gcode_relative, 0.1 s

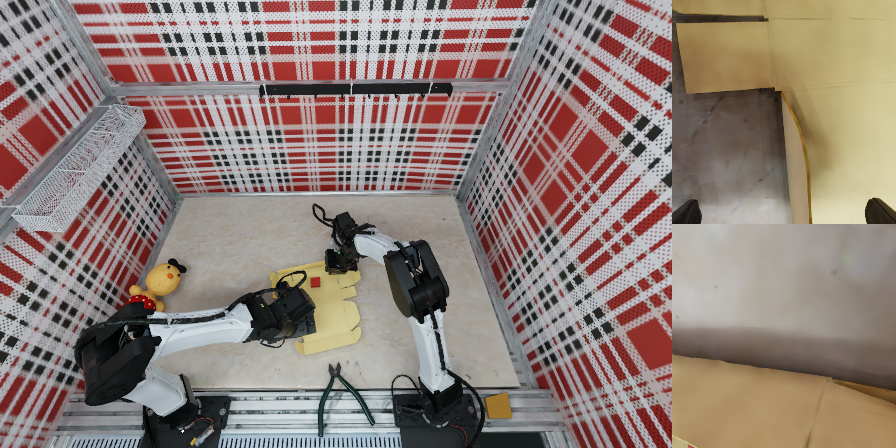R 390 -49 16, 7 42 -90, 12 -90 -41, 0. L 199 47 39, 33 -18 -93, 14 -96 24, 89. Camera -120 -68 875, 64 0 -77, -1 -100 -1

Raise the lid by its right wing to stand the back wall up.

T1 G91 G1 X0.0 Y0.0 Z-0.4
T2 G91 G1 X0.0 Y0.0 Z0.0 A0.0 B-0.2 C0.0 S89.6
